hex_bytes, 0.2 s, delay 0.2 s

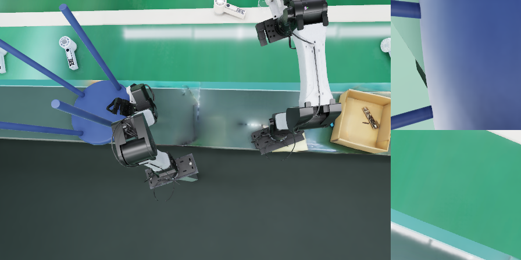R 165 740 492, -14 90 42, 95 0 32, 95. L -451 976 317, -90 42 11, 42 91 -7, 94. Camera 1037, -12 97 22, 99 12 0

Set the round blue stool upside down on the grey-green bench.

80080080080080080000080785E74E7CB805808008
